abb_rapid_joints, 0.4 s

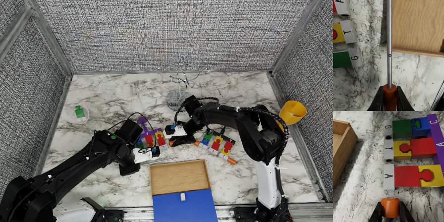R joints 31 123 79 -35 -44 -73, 302 11 23, -24 66 -71, 95 33 -1, 23. L joints -32 74 46 -54 8 44, 179 164 77, 5 -19 -98, -98 -22 -1, 17. Camera -92 49 844, 57 -1 -82, -2 -100 0
T_ROB_R: MoveAbsJ [30.8,123.1,79.5,-35.2,-44.1,-73.5], vmax, fine, tool0;
T_ROB_R: g_MoveTo 23.2;
T_ROB_L: MoveAbsJ [-32.2,73.6,46.3,-53.7,7.8,44.3], vmax, fine, tool0;
T_ROB_L: g_MoveTo 17.3;

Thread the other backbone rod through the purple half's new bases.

T_ROB_R: MoveAbsJ [31.2,123.1,79.3,-34.4,-44.1,-73.0], vmax, fine, tool0;
T_ROB_R: g_MoveTo 0.0;
T_ROB_L: MoveAbsJ [5.1,73.8,44.4,-58.5,12.2,80.3], vmax, fine, tool0;
T_ROB_L: g_MoveTo 0.0;
